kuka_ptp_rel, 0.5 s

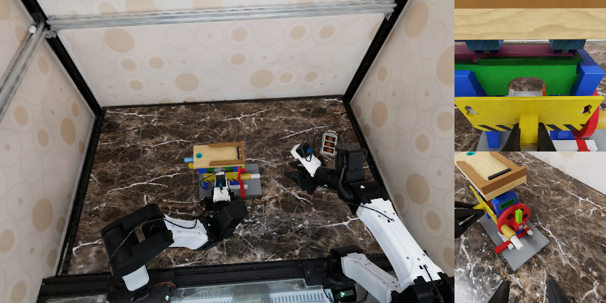R joints 6 56 42 -27 -35 -27, 273 -179 200, 56 64 -53, 76 -66 -1, 34. L joints -65 100 36 33 -60 -28, 288 40 108, 97 -1 -25, -1 -100 0, 16. Camera -113 46 927, 54 -4 -84, -7 -100 0

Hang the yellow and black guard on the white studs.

R: GRIP(34.9)
L: PTP_REL {A1 -0.20, A2 0.05, A3 0.02, A4 -0.20, A5 -0.18, A6 -0.21}
L: GRIP(0.0)
